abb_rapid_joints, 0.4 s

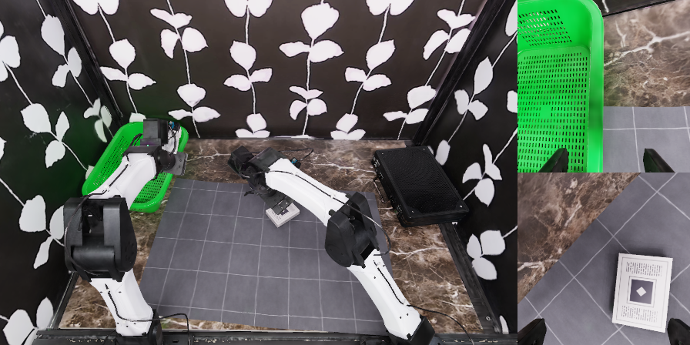R joints 46 141 134 -75 27 94, 412 0 102, 41 -23 -88, -75 -64 -18, 93. L joints -2 104 83 -28 -2 12, 494 314 154, 63 4 -78, -13 -98 -15, 61. Camera -124 40 860, 63 1 -77, 1 -100 0
T_ROB_R: MoveAbsJ [45.6,140.5,134.2,-75.0,27.2,94.3], vmax, fine, tool0;
T_ROB_R: g_MoveTo 93.2;
T_ROB_L: MoveAbsJ [-2.3,104.1,82.7,-28.3,-2.4,12.3], vmax, fine, tool0;
T_ROB_L: g_MoveTo 60.5;

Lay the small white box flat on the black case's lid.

T_ROB_R: MoveAbsJ [46.3,146.5,144.8,-89.9,25.1,100.6], vmax, fine, tool0;
T_ROB_L: MoveAbsJ [-1.9,107.3,87.2,-33.7,-3.4,13.9], vmax, fine, tool0;
T_ROB_L: g_MoveTo 59.8;
